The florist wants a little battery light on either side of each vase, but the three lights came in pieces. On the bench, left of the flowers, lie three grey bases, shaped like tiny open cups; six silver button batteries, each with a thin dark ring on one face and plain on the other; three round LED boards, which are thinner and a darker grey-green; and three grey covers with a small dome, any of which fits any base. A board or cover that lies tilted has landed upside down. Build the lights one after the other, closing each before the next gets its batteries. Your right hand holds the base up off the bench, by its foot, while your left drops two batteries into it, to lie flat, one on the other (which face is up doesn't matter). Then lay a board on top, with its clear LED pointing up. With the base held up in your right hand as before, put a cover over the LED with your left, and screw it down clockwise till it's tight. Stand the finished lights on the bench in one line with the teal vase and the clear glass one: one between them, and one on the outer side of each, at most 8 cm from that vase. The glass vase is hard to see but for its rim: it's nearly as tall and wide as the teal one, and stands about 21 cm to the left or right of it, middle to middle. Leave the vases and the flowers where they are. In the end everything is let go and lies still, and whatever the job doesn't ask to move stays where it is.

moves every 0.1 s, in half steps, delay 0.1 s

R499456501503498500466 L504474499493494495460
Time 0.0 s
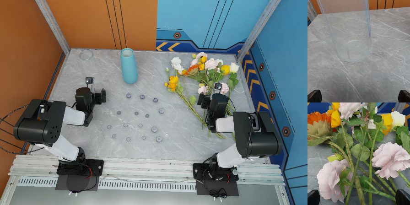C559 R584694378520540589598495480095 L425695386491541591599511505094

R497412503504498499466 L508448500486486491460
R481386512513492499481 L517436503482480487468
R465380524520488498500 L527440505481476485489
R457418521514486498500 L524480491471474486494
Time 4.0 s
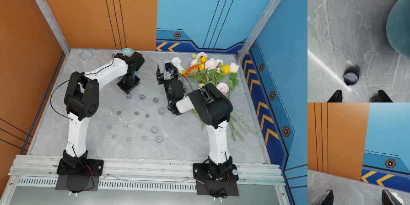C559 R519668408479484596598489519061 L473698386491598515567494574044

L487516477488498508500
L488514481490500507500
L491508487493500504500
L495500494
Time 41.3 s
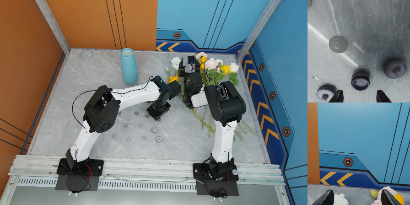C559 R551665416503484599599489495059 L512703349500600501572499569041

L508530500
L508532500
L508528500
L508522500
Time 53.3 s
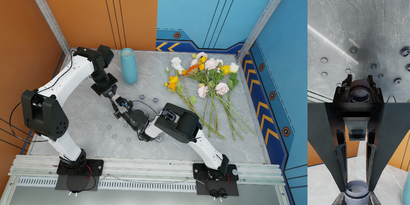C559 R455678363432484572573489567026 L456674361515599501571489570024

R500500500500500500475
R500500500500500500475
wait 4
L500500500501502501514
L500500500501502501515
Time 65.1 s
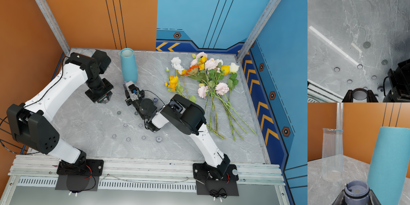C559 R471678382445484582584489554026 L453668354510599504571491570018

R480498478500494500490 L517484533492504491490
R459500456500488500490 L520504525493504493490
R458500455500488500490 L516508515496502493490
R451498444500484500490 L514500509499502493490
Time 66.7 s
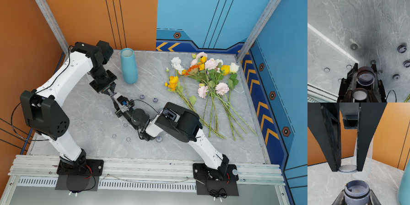C559 R456678364433484573574489566026 L456668361513599500571490569018

R491498487 L499498496
R492498491
R493498493
R493498493
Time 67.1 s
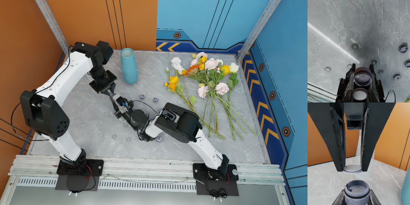C559 R456678363433484572574489566026 L456668361513599500571491569018

R493498493
R495498494
R496498496
hold
hold
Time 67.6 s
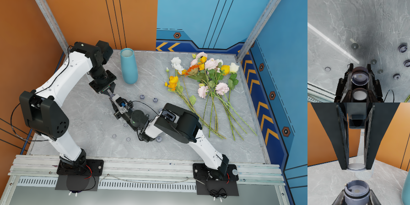C559 R455678363432484572573489567026 L456668361513599500571490569018

hold
L501508501
L503514500
L504520502
L504524504
L507522507
L505520509
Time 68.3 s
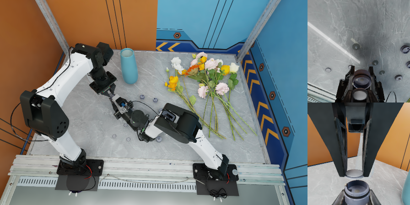C559 R455678363432484572573489567026 L456670360513599499571491569018

L505514506
L505510506
L504508504
L504508504
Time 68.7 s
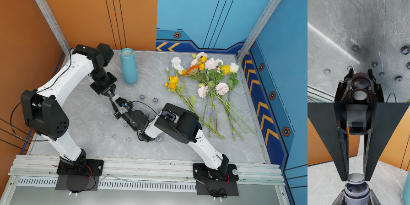C559 R455678363432484572573489567026 L456671361513599500571491569018

L504508504
L504506502
L503504500
L501504501
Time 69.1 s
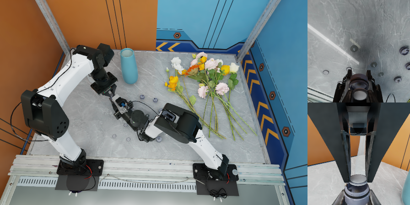C559 R455678363432485572573489567026 L456672361513599500571490569018

hold
hold
hold
hold
L494502500
L492502500
L492502500
L494502500
L494502500
L494500500
L497500500
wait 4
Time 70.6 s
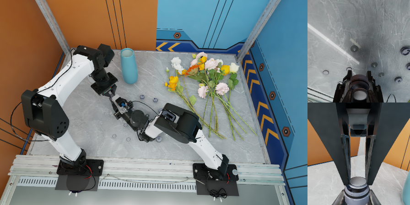C559 R455678362432485572573489567026 L456672361513599500571490569018

hold
hold
L499500499500500500520
L499500499500500500520
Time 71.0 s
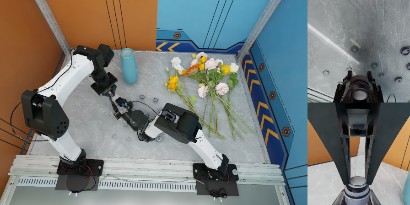C559 R455678362432485572573489567026 L456672361513599500571490569029

L500500500500500500515
hold
hold
hold
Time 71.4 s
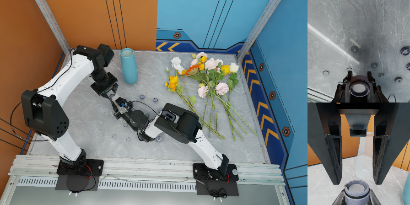C559 R455678363432484572573489567026 L456672361513599500571490569037

L497478500
L494456500
L494456500
L496470501
R517500525500506500490 L497492494
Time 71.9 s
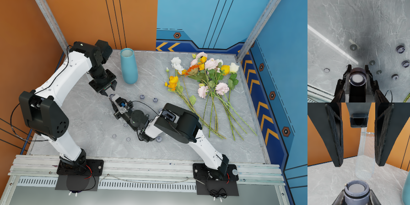C559 R455678363432484572573489567026 L455667361514599501571489569037

R533498551500510500490 L499498496
R550498574500516500490
R543500564500514500490
R549500564500516500490 L501496504
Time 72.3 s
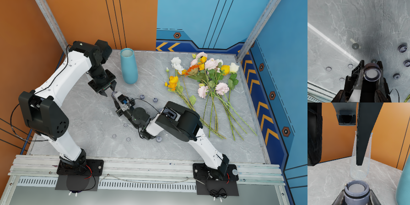C559 R460678370436484575577488563026 L455667360513599500571491569037

R550502560499514499490 L501498504
R557502567499518499490 L501500504
R549502556499514499490 L501504501
R554498556500516500490 L501504501
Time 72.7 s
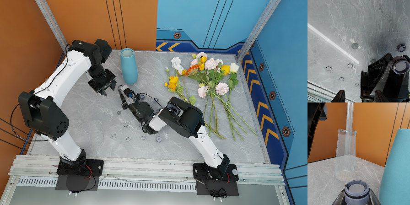C559 R467678379442485580581488557026 L455666361513599501571490569037

R559496555500516500490
R568494562500518500490
R559494549500516500490
R565488546499516501490 L512516483
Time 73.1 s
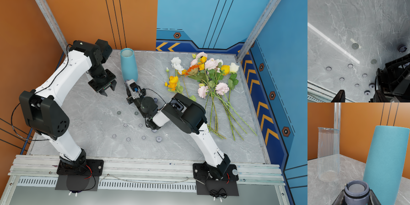C559 R475678387448485584586488550026 L455667361513599500572491569037

R569482542499516501490 L524532467501500504500
R580478545499518501490 L533546453
R569484537500516500490 L530530461
R574490535497516500490 L530522467510496502500
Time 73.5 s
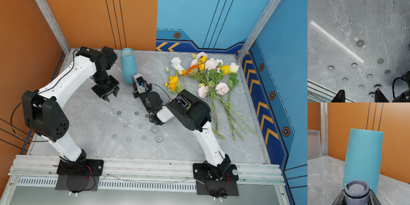C559 R484674394455483588589489544026 L459674354510599495574496568037

R577494533496516498490 L531526469511494503500
R588492539496520498490 L536540456508494506500
R572490531497516500490 L528530466507496505500
R547496519497510500490 L527536470510494505500
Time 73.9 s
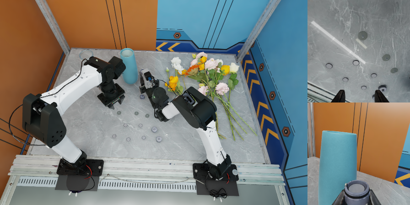C559 R494672400462483591592489536026 L464680348506600496574498567037

R524506502496506498490 L528542469510492505500
R514512498 L528550460508494506500
R514510498 L527554467507494505500
R514508498 L519552482510492505500
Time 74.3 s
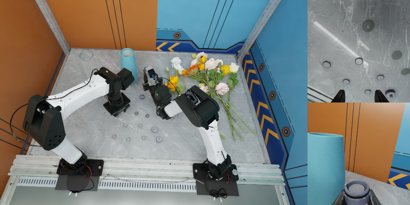C559 R496671401463483592593489535026 L468688342502600496574501567037

R513508496 L513548491508492503500
R511504498 L512544492508494503500
R508500500 L507532496507494502500
R507498502 L503532497504496502500
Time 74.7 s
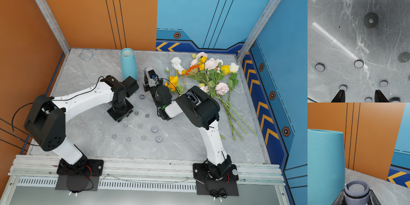C559 R497672400464485592593488535026 L470693340501600499573500568037

R504500502 L501532499
L499534496
L497534494
L497530494
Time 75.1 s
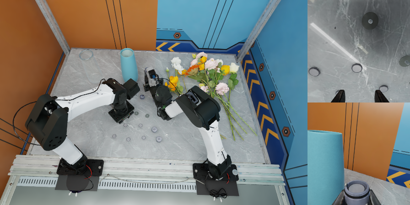C559 R497672400464485592593489534026 L470697341501600500573499569037

L497530494
L497530494
L496526493
L497518494
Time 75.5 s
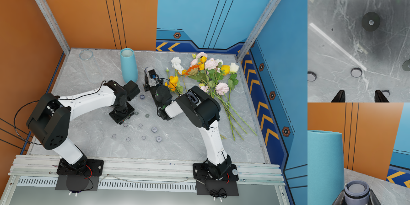C559 R497672400464485592593489534026 L470700341501600501572499569037

L497514491
L496512493
L495512491
L496512490
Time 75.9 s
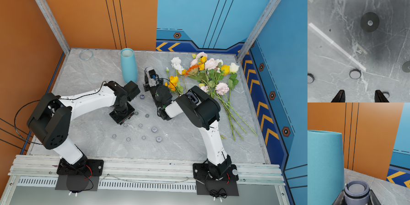C559 R497672400464485592593489534026 L470700341502600501572498569037

L496510490
L497506494
hold
hold
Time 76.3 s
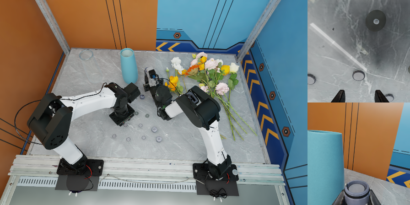C559 R497672400464485592593489534026 L470701340500600501572499569037

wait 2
L500514500
L500524500
L501532501
L503522503
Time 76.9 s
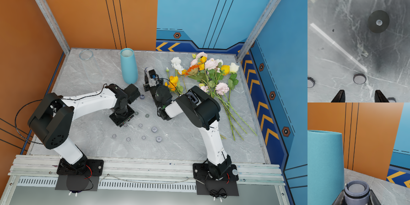C559 R497672400464485592593489534026 L469704339500600500572500569037

L505518506
L505514506
L504518504
L503520503
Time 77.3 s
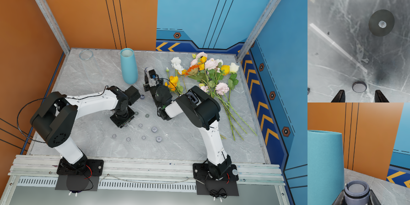C559 R497672400464485592593489534026 L470707340500600500572500569037

L503518503
L504516502
L504510502
L503506503
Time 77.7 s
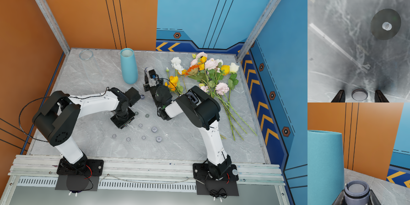C559 R497672400464485592593489534026 L470709340500600500572500569037

L503506503
L504506502
L504506502
L503506503
L503506503
L503506500
L501506499
L500506500
L500506500
L501506499
L501506499
L501506499500500500473
L500506500500500500473
L501506501500500500485
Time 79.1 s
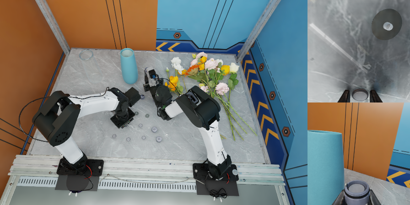C559 R497672400464485592593489534026 L470709340500600500572500570018

L503506500500500500493
L503506500500500500493
L501506501500500500493
L503506500
L503506500
L503506500
L501506501
L501506501
L503506500
L503506500
L501506501
L501506501
L503506500
L503506500
L503506500
L503506500
L500476503
L497446506500500497490
L497418511
L497416511
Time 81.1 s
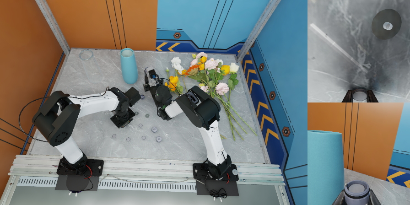C559 R497672400464485592593489534026 L470707340499600500572501570018

L488406519500502492490
L474406522497502491490
L468398527496502490490
L477412516499504490490
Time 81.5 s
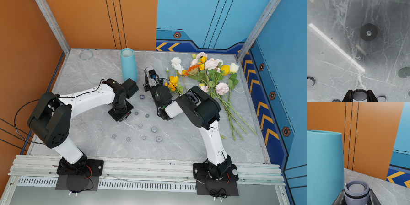C559 R497672400464485592593489534026 L467696346502600501570498571018

L477414513498508489490
L471414516496508490490
L466404528496506487490
L474418522498506489490
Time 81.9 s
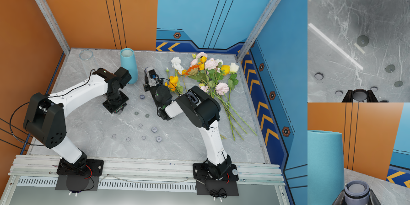C559 R497672400464485592593489534026 L463686352506600502570494571018

R474506486500494500490 L475424515496508490490
R449512471500488500490 L473426512493508490490
R427520459500482500490 L469416523495508488490
R435520465500484500490 L475434517496506490490
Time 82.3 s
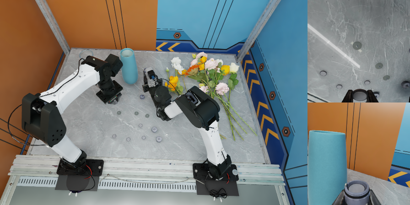C559 R493673397461485591592489538026 L459675358510599503569491571018

R433518466501484501490 L481454506493508493490
R433510466503484503490 L486470499492508494490
R422506460504482504490 L488470508495506494490
R433504466503484503490 L488470508497504494490
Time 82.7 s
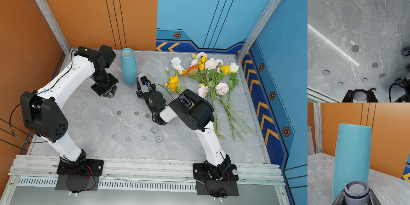C559 R483677391454486588589488545026 L456672361511599501570491571018

R435502459503484503490 L493472501497504494490
R437502455503484503490 L499478493497504494490
R428502446503482503490 L502480493499504496490
R441502457503484503490 L502480493500504494490
